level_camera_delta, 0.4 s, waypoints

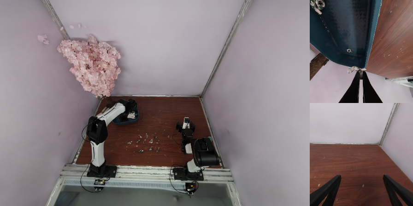R 245 820 456, 16 22 96, 99 -7 -15, 93. L -296 813 488, -44 89 12, 19 22 -96, 8. Camera 930, -1 77 63, 100 1 0

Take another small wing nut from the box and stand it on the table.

R500500500500500500499 L591539388499491501492
